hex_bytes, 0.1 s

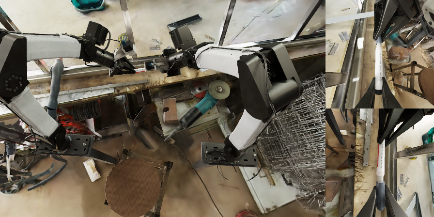R -12 625 436, -59 76 29, -19 -48 85, 19. L -124 631 424, 77 64 0, 11 -13 -99, 15. Camera 823, 0 93 37, 100 0 0

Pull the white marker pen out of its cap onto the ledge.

7C17F17FE81B7F3827FFF7E47EF7F581D7FE806FFF
